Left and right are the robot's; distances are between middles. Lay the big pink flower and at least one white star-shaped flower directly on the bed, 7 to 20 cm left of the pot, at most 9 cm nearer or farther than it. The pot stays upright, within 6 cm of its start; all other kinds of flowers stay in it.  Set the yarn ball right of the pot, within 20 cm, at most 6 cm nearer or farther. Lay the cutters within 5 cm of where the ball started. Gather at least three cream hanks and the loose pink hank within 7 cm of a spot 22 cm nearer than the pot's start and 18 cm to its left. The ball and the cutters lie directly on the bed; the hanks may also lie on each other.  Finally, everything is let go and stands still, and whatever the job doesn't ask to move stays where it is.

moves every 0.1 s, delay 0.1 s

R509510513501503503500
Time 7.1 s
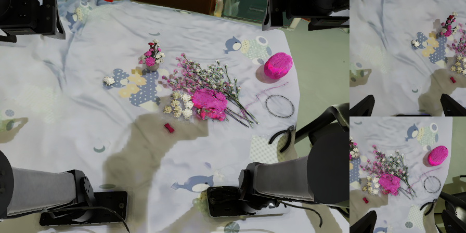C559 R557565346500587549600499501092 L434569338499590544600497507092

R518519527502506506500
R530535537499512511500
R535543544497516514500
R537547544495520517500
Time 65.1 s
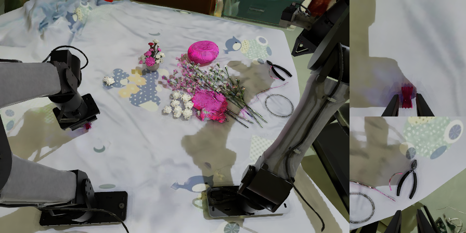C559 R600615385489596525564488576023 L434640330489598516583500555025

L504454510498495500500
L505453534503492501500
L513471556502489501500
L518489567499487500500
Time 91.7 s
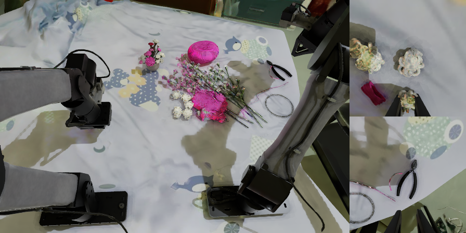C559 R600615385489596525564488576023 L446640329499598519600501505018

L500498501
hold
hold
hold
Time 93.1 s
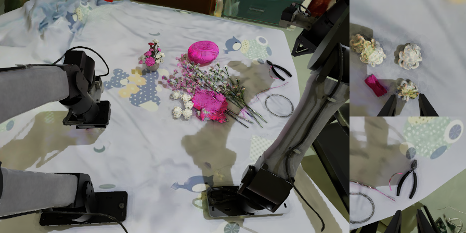C559 R600615385489596525564488576023 L446636328499598517600500505032

L523465534500501505500
L533477545498502507500
L537489549494503510500
L536492550494504512500
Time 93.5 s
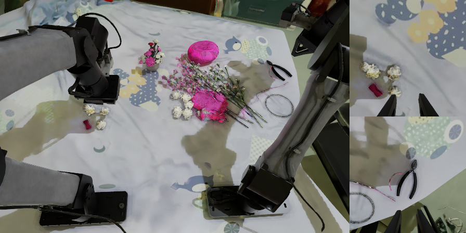C559 R600615385489596525564488576023 L456624341499598521600501498032

L535490550494504513500
L534489549494505513500
L534489547493505514500
L533491543492505514500
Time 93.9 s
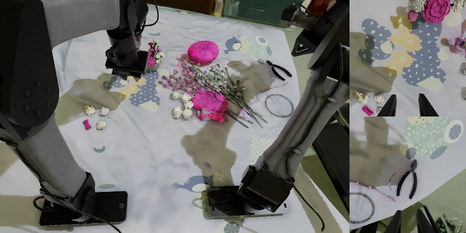C559 R600615385489596525564488576023 L471621361494598518599508489032

L531493539492504514500
L529495535491504514500
L527497535495502511500
L526498537499502508500
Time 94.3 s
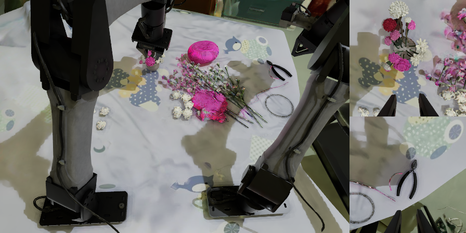C559 R600615385489596525564488576023 L485616381490598518598513482032

L513502518498500507500
L502506501496499508500
L493510486493499509500
L494510489495499508500
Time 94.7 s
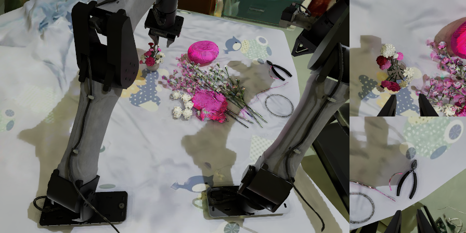C559 R600615385489596525564488576023 L491614391491597522597513481032

L497509493497499507500
L497509494498499506500
L498509495498499505500
L498509497498499504500
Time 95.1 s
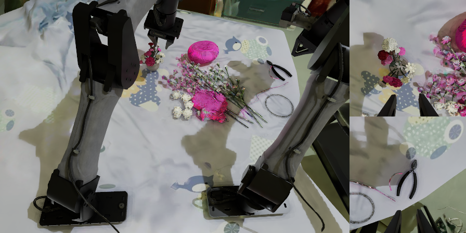C559 R600615385489596525564488576023 L490615388487597519597517481032

L498506499499499502500
L498505499
hold
hold
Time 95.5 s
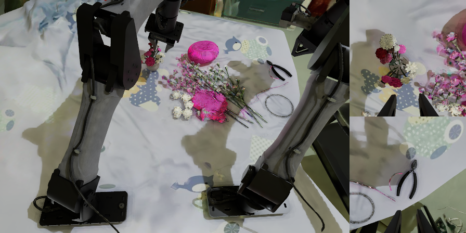C559 R600615385489596525564488576023 L490617387484597517596519481032

L501496503
L502496503
L502496503
L502496503
L502496502
L501496502
L501496501
L501496501
L499503506502501499495
L497509512504502498495
L495514510502502499492
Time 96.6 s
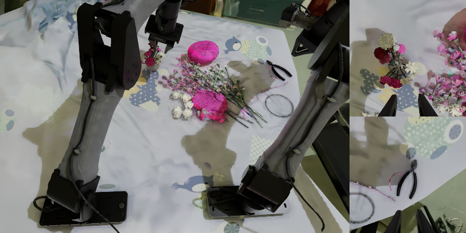C559 R600615385489596525564488576023 L490618388484597516596519481031

L494511506501502499494
L494502506502502499500
L493502504
L493499504
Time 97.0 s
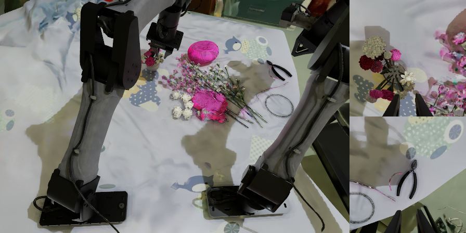C559 R600615385489596525564488576023 L490625388483597516596520480023

L492499504
L491502503
L490504501500500500500
L490504501
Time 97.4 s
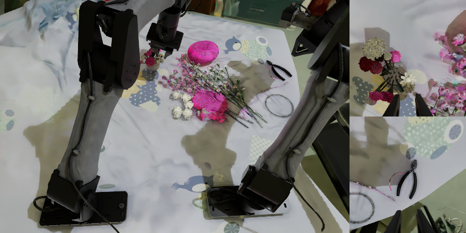C559 R600615385489596525564488576023 L490625389484597518596519480023

L491504501
L490503501
L490503501
L490503501
L490503501
L491503500
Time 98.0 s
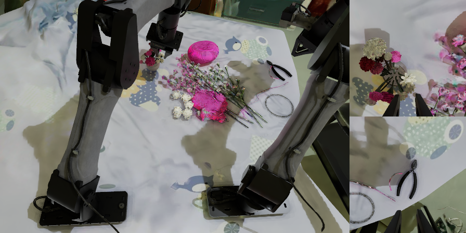C559 R600615385489596525564488576023 L490625389484597518596519480023

L492503500
L495504499
L498504498
L500504498
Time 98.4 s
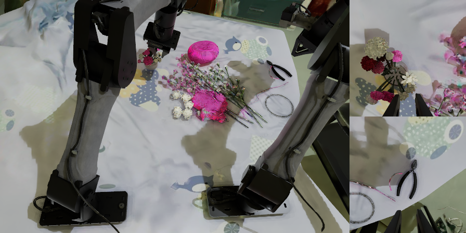C559 R600615385489596525564488576023 L488625390484597519596519480023

L500504498
L500503498
L500503498
L500503499
L500503499
L500503499
L500503499
L500503499
L500502499
L500502499
L500502499
L500502500
L500502500
L500504500
L500506500
L500506500
L500506500
L499506499
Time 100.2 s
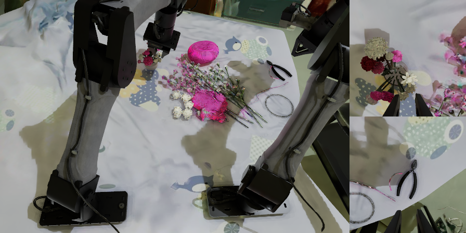C559 R600615385489596525564488576023 L488625390484597519596519480023

L499506499
L499506499
L499506499
L499506499
L499506499
L499506499
L499506499
L499506499
L499506499
L499506499
L499502500499500500495
L500498501501500500495
L500498501501500500494
L500498502501500500494
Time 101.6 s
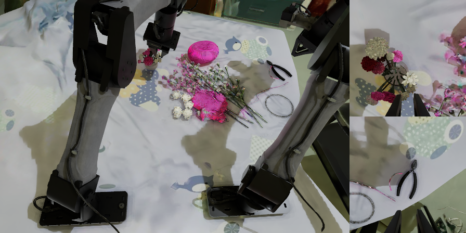C559 R600615385489596525564488576023 L488625390484597519596520480017

L500498501501500500494
L500498501501500500495
L500498501501500500495
L500498501501500500495
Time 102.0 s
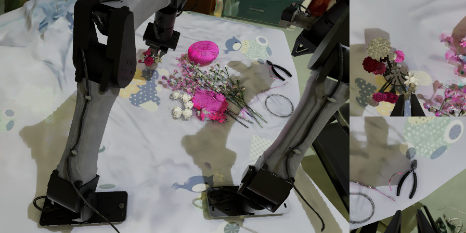C559 R600615385489596525564488576023 L488625390484597518596520480009

L500498501501500500495
L500497501
L500498501
L500497501
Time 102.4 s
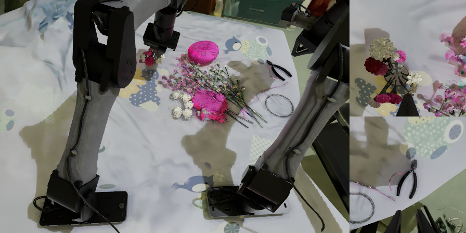C559 R600615385489596525564488576023 L488626390484597518596520480000

L500497501
L500497501
L500497501
L500497501
L500498501
L500497501
L500498501
L501495500500500500525
L501493499500500500525
L502494499500500500515
L502494499
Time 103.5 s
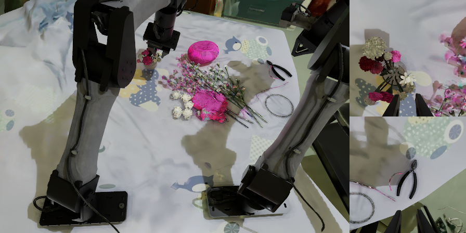C559 R600615385489596525564488576023 L488625390484597519596519480023

L502494500
L502494500
L502494500
L502494500
L502495500
L502496500
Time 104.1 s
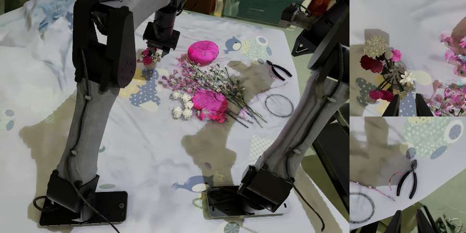C559 R600615385489596525564488576023 L488625390484597519596519480024

L502498500
hold
hold
L502501500
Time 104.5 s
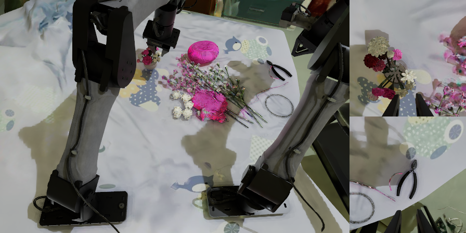C559 R600615385489596525564488576023 L488623390484597519596519480024

L502502499
L501502500
L501502500
L501502500
L501502500
L501502500
L499502500
L496501500
L495501500
L493501499
L494501499
L494500500
L495497501
